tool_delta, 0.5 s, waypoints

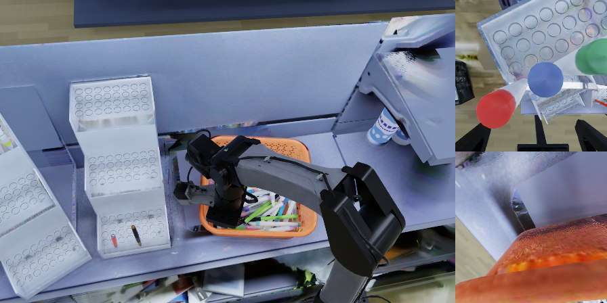R 70 834 334, 1 100 -6, 26 6 96, 21. L -414 591 266, -7 90 43, 98 -1 20, 92. Camera 893, 8 85 52, 100 -9 0

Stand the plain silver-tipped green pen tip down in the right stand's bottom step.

R496499517503493498499 L500500500
